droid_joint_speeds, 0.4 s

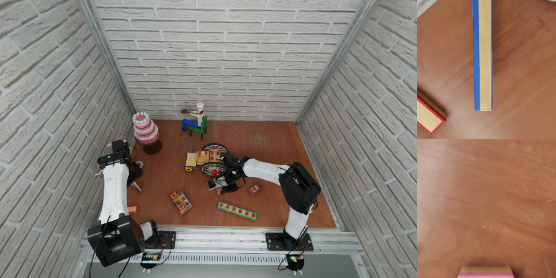R joints 42 108 68 -39 -24 -66, 228 -6 24, -16 41 -90, 94 34 -1, 30. L joints 20 70 64 -71 -8 -29, 216 409 160, 15 21 -97, 77 -64 -1, 41. Camera -115 67 889, 62 0 -79, 1 -100 1

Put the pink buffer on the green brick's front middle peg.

[0.00, -0.01, -0.01, 0.00, 0.00, 0.00, 1.00, 0.00, 0.00, 0.00, 0.00, 0.00, 0.00, 0.57]
